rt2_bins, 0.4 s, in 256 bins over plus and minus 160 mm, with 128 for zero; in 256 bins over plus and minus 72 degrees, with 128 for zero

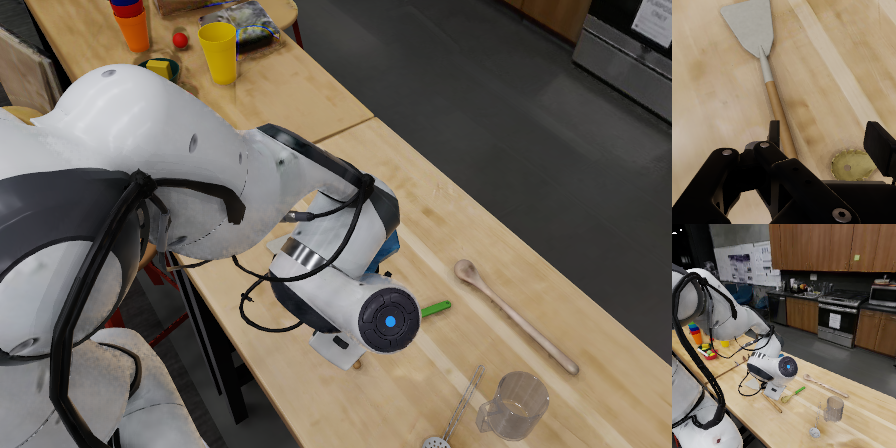R 381 75 132, 37 53 -77, 81 -58 -1, 67. Camera -12 -292 919, 46 47 -75, 71 -71 0

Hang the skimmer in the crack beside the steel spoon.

0 94 40 105 128 128 96 61
